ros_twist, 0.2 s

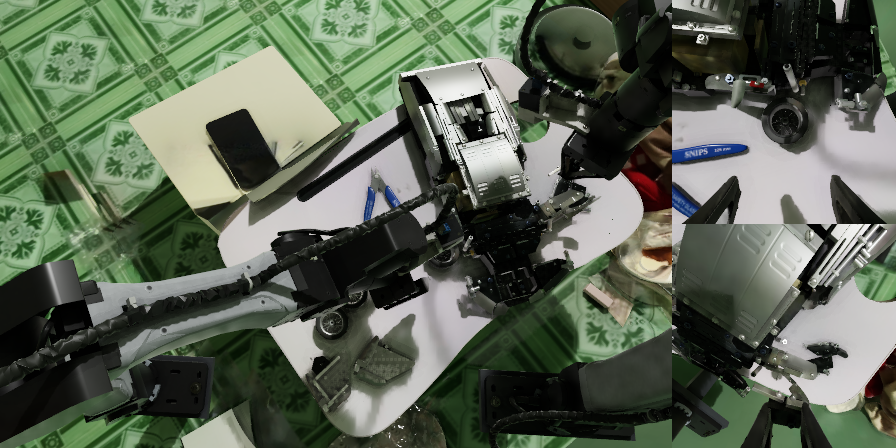R 310 -295 130, -10 6 -99, 80 -59 -12, 21. L 190 -90 60, 25 -57 -79, -91 -41 1, 66. Camera 59 -3 728, 26 4 -97, 4 -100 -2

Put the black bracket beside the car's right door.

right_twist: {linear: {x: 0.046, y: -0.143, z: -0.008}, angular: {x: -0.02, y: 0.00, z: 0.03}}
right_gripper: {position: 0.000}
left_twist: {linear: {x: 0.023, y: -0.016, z: -0.005}, angular: {x: -0.08, y: -0.05, z: -0.07}}
left_gripper: {position: 0.066}
